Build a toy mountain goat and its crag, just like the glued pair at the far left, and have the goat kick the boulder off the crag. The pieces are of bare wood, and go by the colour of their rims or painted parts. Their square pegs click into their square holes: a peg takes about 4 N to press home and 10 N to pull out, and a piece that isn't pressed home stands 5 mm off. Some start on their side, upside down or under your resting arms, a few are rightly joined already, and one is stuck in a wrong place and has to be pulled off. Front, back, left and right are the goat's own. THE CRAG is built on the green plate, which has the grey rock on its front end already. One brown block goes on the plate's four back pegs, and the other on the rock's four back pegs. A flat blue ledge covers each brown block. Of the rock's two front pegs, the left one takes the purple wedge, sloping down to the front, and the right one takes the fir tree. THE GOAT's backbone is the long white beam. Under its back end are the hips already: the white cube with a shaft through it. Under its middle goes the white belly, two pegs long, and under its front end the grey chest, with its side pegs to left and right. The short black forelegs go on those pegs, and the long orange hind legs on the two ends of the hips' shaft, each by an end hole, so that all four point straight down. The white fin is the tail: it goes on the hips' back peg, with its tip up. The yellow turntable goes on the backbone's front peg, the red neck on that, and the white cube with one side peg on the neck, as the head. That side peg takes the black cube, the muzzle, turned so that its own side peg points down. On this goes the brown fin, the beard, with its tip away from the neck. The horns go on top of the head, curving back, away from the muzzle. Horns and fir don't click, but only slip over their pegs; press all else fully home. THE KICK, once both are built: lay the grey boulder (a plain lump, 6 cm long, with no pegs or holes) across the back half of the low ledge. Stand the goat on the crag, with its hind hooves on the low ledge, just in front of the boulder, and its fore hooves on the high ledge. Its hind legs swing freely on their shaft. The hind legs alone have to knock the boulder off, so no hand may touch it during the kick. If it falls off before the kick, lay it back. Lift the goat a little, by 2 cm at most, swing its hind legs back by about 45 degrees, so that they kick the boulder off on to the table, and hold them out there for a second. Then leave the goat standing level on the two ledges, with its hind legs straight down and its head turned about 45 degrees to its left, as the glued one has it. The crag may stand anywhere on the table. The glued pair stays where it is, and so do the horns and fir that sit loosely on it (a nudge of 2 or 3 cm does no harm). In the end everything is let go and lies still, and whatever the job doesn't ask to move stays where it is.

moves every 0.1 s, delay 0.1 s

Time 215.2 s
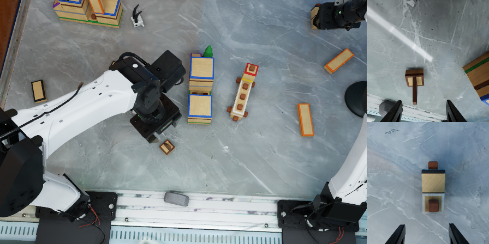C572 R605683392500587548600500502049 L490682304520597485574495567053

R507505508503500499500 L496514485494498504500
R506502507503500499500 L495512486494499503500
R506498506503500499500 L494510488495499503500
R506495506504500499500 L493509489495499503500
R506495506504500499500 L492509489495499504500
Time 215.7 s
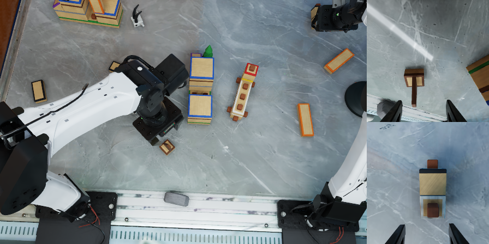C572 R605686393499588548600500502049 L491683303520597484574496567053

R506495506504500499500 L492509489495499504500
R505496504503500499500 L493507490496500503500
R503497502 L495504493497500502500
R501498501 L497501495
L498500497
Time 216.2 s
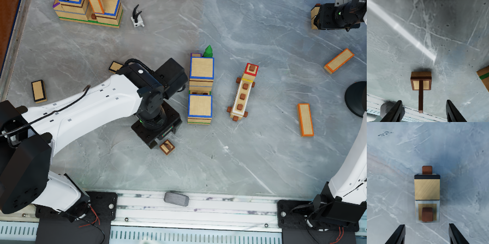C572 R606685394500586551600499501049 L489685301518597481573500568053

L498500498
hold
hold
hold
hold
